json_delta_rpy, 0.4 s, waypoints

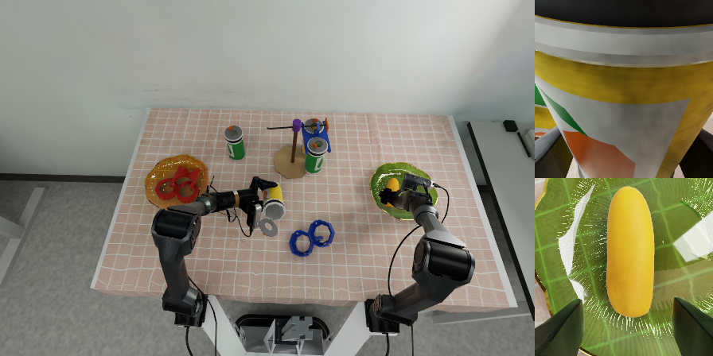R 370 -385 71, 43 -11 -90, -30 -95 -3, 60. L 366 52 100, 35 -86 -38, -55 14 -82, 67. Camera -91 41 1034, 49 3 -87, 3 -100 -1

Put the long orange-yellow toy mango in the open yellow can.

{"right": {"position": {"x": 20.2, "y": -6.7, "z": -47.3}, "rotation": {"roll": 0.0, "pitch": 0.0, "yaw": -0.2}, "grip": 0.60}, "left": {"position": {"x": 0.1, "y": 0.1, "z": 0.2}, "rotation": {"roll": -0.1, "pitch": 0.1, "yaw": 0.1}, "grip": 0.26}}
